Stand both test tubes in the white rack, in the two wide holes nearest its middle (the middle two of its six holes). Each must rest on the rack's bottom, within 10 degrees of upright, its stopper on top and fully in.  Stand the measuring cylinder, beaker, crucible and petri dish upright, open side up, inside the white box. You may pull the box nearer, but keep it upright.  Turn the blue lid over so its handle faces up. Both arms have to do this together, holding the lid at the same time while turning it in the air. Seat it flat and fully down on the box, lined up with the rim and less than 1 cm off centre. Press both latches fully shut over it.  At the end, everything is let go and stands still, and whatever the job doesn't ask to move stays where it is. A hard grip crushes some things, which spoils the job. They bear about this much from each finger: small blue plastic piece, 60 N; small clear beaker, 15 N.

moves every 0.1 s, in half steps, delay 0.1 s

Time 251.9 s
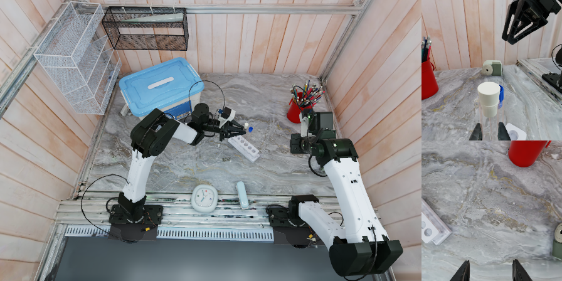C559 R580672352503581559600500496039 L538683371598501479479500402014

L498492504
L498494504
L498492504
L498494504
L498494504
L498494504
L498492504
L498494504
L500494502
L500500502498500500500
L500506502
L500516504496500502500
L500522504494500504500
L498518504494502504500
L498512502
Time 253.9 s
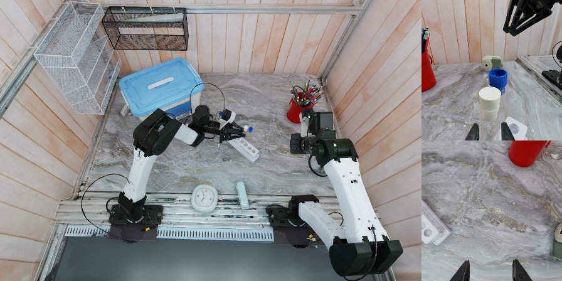C559 R580672352503581559600500496039 L538687371598502479479497402032

hold
hold
hold
L490478503502502500500
L478460503504504498500
L464458504
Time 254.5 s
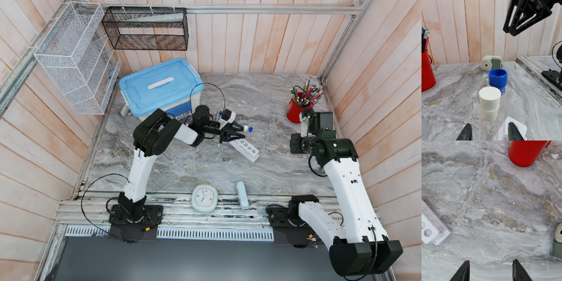C559 R580672352503581559600500496039 L538687371598502478478496403032

L450456509502502500500
L446444499
L445438487498504502500
L453428474
L456420468
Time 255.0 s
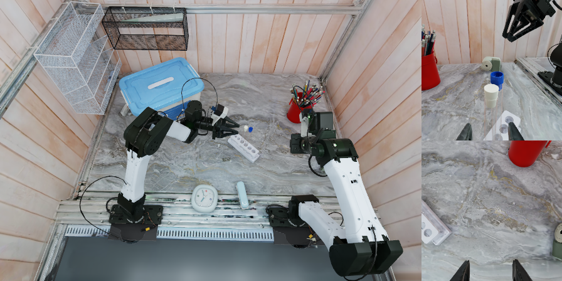C559 R580672352503581559600500496039 L529680373598502478478495402032

L460424468
L462432470
L469452476
L475468481
L485488489
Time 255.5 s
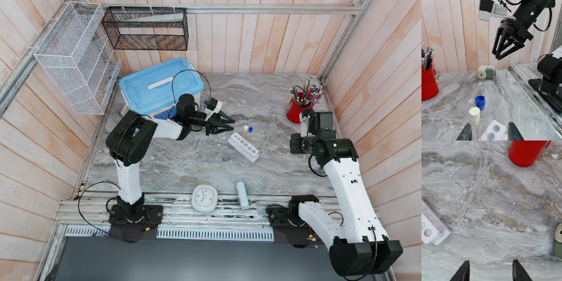C559 R580672352503581559600500496039 L524668369597502477477497403032

L492498494500498502500
L494502496
L494502496
L494500496
L494498496
L494498496
L494498496
L494498496
L494498496
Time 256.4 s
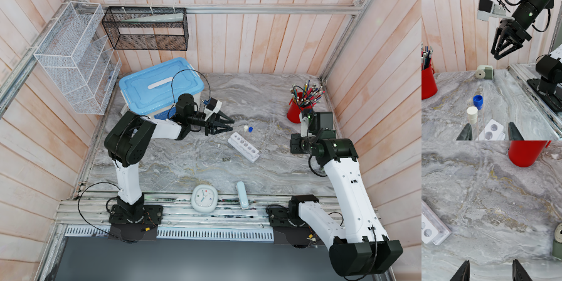C559 R580672352503581559600500496039 L524669368597502477477496403032

L496498496
L496494498
L496490500
L498488500
L498488500
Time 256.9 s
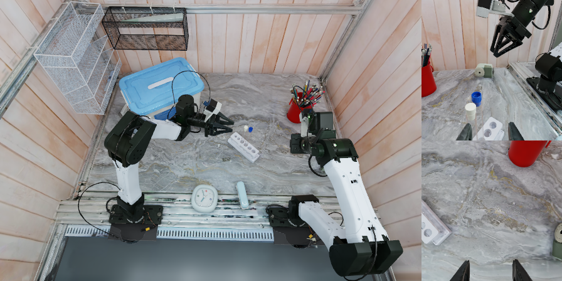C559 R580672352503581559600500496039 L524670368597503477477495403032

L498488500
L498488500
L498488500
L498488500
L498492500
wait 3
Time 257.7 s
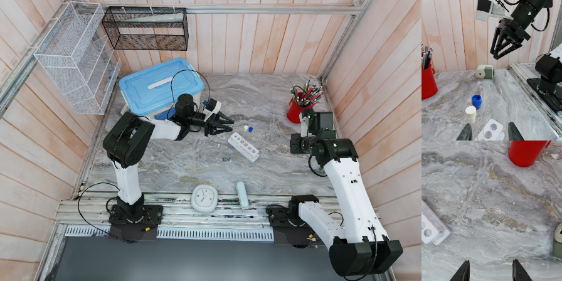C559 R580672352503581559600500496039 L523668368597503477477496403032

hold
hold
hold
hold
hold
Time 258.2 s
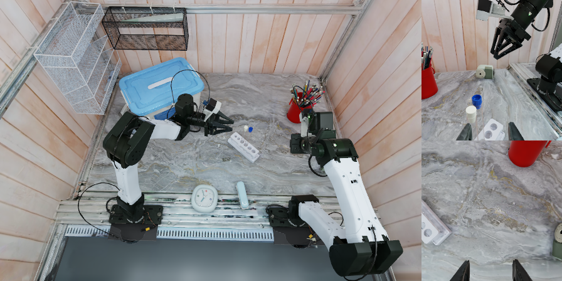C559 R580672352503581559600500496039 L523668368597503477477496403032

done
